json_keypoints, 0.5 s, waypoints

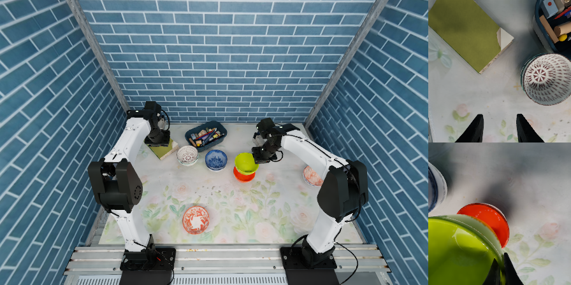R 368 -150 135, 13 17 -98, 16 -97 -15, 6. L 439 299 179, 29 0 -96, -1 -100 0, 38. Camera -55 63 796, 63 -1 -77, -1 -100 1
{"right": {"points": [352.7, -170.7, 252.7, 365.6, -137.2, 137.4, 369.8, -162.3, 133.5]}, "left": {"points": [404.3, 299.7, 293.4, 438.6, 270.3, 178.5, 439.4, 328.2, 178.5]}}

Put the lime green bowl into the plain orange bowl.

{"right": {"points": [348.6, -170.7, 238.3, 362.8, -139.8, 122.8, 366.0, -159.3, 119.7]}, "left": {"points": [404.1, 300.5, 292.5, 438.4, 269.7, 177.9, 439.0, 327.8, 177.3]}}
